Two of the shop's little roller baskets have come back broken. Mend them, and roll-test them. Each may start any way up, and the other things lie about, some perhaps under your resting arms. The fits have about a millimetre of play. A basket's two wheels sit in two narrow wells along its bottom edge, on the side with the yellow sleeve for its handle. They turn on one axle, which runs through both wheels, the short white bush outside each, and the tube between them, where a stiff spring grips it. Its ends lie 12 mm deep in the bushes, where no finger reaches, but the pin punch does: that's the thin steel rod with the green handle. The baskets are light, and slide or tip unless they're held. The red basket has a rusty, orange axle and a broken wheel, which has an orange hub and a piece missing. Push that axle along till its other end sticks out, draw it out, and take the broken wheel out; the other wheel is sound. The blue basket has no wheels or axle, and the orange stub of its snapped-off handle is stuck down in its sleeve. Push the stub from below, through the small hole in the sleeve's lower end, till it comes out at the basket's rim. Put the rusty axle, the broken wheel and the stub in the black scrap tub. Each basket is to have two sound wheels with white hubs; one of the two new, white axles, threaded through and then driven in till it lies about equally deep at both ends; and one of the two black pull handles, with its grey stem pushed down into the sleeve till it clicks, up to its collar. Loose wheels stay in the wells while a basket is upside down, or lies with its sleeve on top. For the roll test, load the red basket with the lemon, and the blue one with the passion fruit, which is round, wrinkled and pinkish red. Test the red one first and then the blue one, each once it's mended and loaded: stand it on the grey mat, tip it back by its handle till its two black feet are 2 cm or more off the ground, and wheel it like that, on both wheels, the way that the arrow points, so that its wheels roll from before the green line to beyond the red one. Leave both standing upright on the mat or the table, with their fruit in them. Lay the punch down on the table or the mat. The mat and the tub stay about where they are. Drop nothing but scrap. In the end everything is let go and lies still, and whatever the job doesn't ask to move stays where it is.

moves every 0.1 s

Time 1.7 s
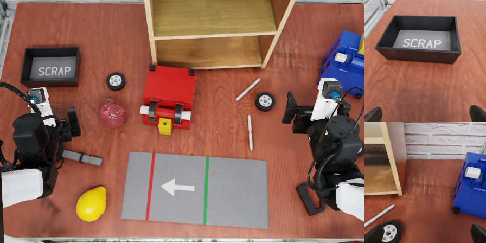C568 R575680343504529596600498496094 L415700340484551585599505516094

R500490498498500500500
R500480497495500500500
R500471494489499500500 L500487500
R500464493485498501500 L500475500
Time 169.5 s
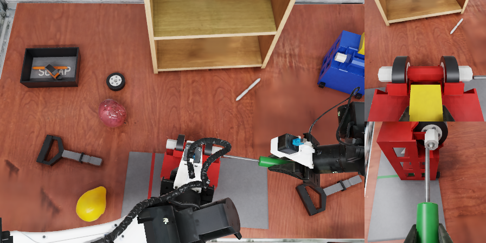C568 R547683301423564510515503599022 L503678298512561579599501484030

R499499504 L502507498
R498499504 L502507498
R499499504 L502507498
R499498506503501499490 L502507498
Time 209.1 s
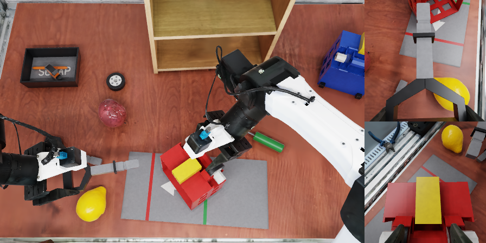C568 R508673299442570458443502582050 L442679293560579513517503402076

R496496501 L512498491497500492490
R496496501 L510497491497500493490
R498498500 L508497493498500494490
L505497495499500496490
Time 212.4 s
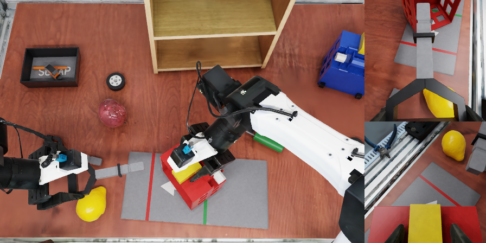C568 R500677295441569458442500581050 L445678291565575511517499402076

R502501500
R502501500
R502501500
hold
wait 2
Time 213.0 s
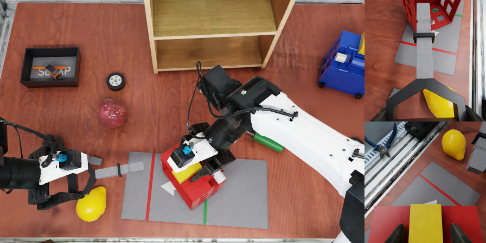C568 R500677295441569458442500582050 L445678291565575511517499402076

R501501500500500499460
R501501500500500499460
R500501500500500499468
R500501500500501499471
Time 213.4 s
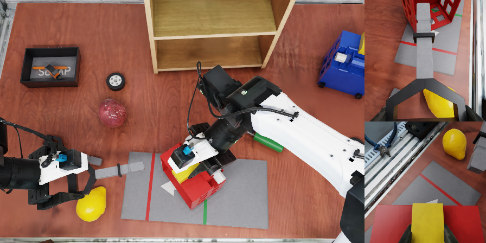C568 R500677294442570458442500581030 L445678291565575511517499402076

R500501500500501500470
R500501500500501500470
hold
hold
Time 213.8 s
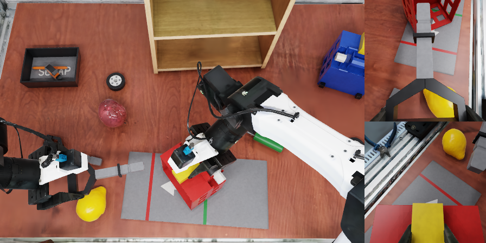C568 R500677294441570459442500582030 L445678291565575511517499402076

hold
hold
R499486500
R499471500
R499468500
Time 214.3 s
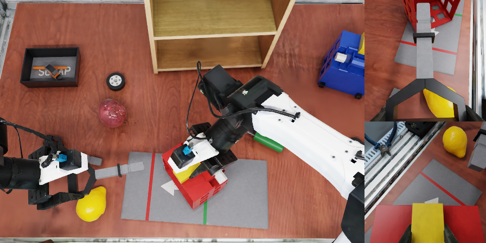C568 R501676295444572459443502582030 L445678291565575511517499402076

R495465504500505502490
R490464507500510506490
R487467511501517508490
R484467514503521510490
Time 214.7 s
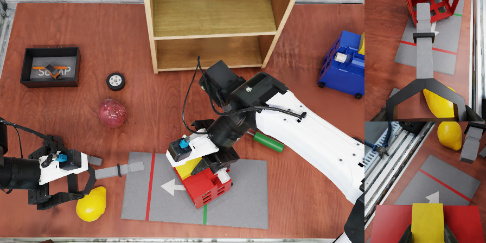C568 R502674296444575465453507588030 L445678291565575511517499402076

R483470516505524511490
R481474518504525511490
R479482519505521511490
R479487519505517512490
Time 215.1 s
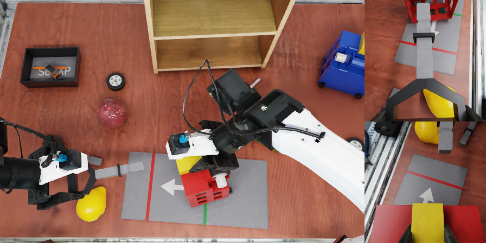C568 R502675298439576479476507597030 L445678291565575511517499402076

R480493516506510512490 L500500500499500501490
R481494514507504513490 L499500500
R482495512507501511490
R484499510505499509490 L505499501
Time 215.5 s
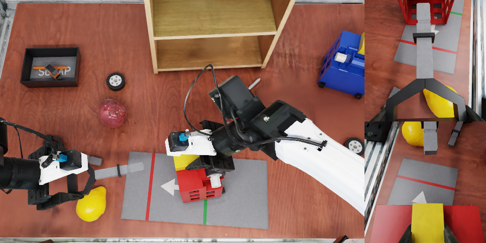C568 R500677300434574486483504599030 L445678291565575511517499402076

R486502508504499507490 L510499502
R488504506503498506490 L512499503
R490503505502498506490 L509499503
R491503503501498505490 L507499503
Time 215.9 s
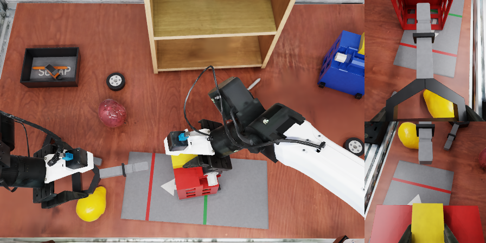C568 R499677301432572489484500599030 L447678292564576510517499401076

R492502502501498504490 L508500502
R492502502501498503490 L510500502
R493502502501498503490 L511500502
R493502502501498503490 L509501501
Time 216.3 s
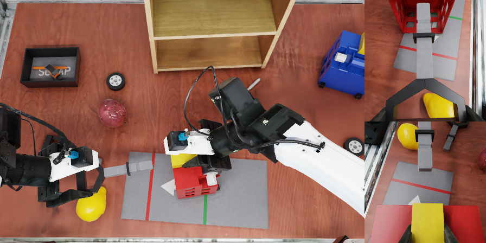C568 R499677301431572489484500599030 L450678292564576510517499401076

R493502502501498503490 L506501501
R494502502501498502490 L503501501
R495502501 L502501500
R497501501 L502501500
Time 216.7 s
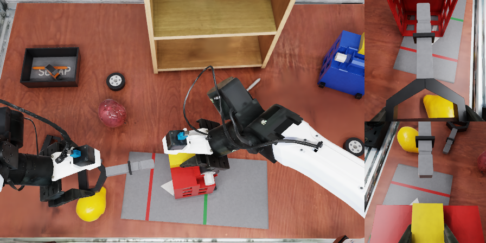C568 R498677301430570488484500599030 L450678293564576510518498402076

R498501501 L502501500
L502501500
hold
hold
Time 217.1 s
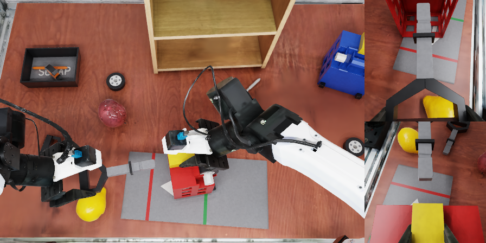C568 R497677301429570488483500599030 L451678292564576511518498402076

hold
hold
L504499504502501499490
L507499508503501498490
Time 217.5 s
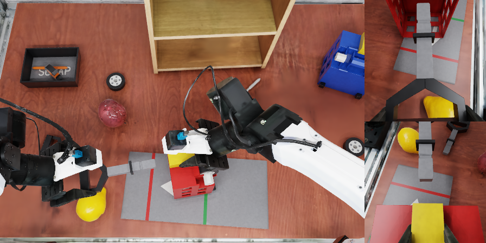C568 R497677301429570488483500599030 L451678293564576511518499402076

L507499509503501498490
L508499508
L509499506
L510499504
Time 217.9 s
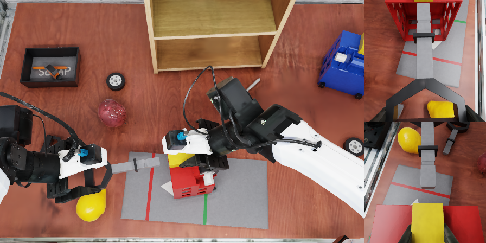C568 R497677301429570488483500599030 L454678294564576511516501401076

L509499503
L509498503500500498490
L510497502
L507497502
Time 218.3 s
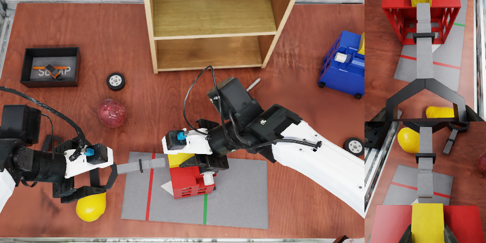C568 R497677301429570488483500599030 L456678294565575510515500401076

L504497503
L501498503
L501499503
L501499502
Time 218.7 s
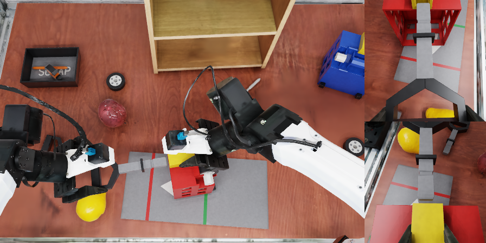C568 R497677301429570488483500599030 L457678294565575511516500401076

L501499502
L501498502
L501498502
L501498501
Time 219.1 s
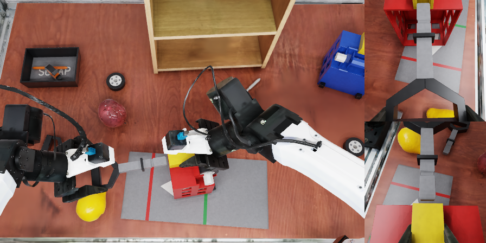C568 R497677301429570488483500599030 L457678295565575511516500401076

L501498501
hold
hold
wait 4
L501498500
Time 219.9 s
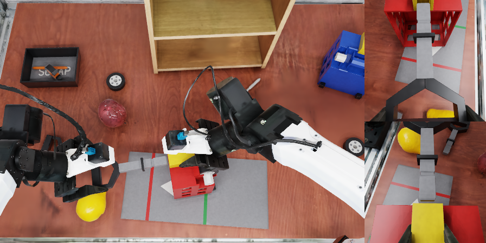C568 R497677301429570488483500599030 L457678295566575511516500401076

L500498501
L501497501
L501497502
L502498502
L503498502
L503498502
L503498502
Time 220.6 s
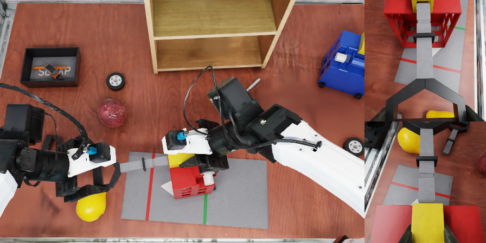C568 R497677301429570488483500599030 L458678295566575511516500401076

L502498502
L502498503
L502498504502499501490
L504499503
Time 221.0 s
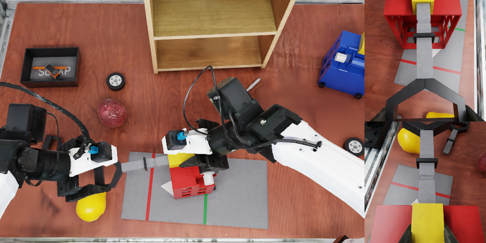C568 R497677301429570488483500599030 L459678295566575511516499401076

L505499502502501501490
L504499502
L502499502
L501500501
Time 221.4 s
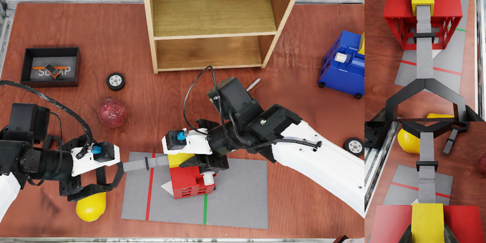C568 R497677301429570488483500599030 L459678295565575511516500401076

hold
L508499504501499500490
L514499507502498500490
L519499507
L520499506501498499490
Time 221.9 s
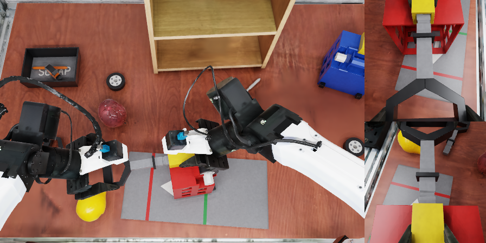C568 R497677301429570488483500599030 L464677296565575511516501401076

L520500506
L519500507
L515500506
L513500505
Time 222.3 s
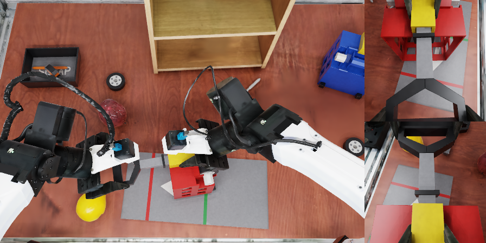C568 R497677301429570488483500599030 L468677297564576512517501401076

L513501504501501498490
L512501504
L509501503
L506501501501502499490
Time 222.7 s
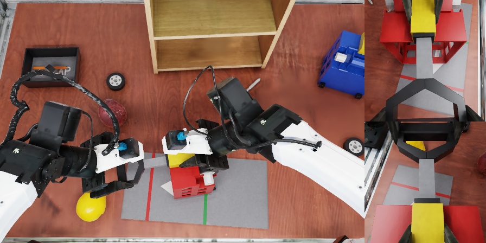C568 R497677301429570488483500599030 L470677297564576512517501401076

L504501500
L502501500
L500501501
L498501502501501499490
L498501502
L499500501
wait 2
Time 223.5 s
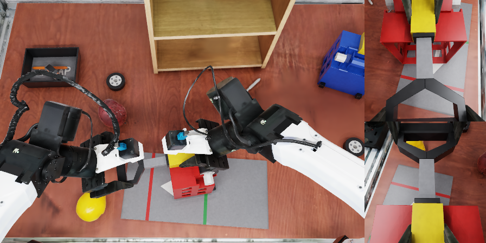C568 R497677301429570488483500599030 L470677297564576512517501401076

L500501500501501499519
L500501500500501499519
L500500499500500500517
L497502501
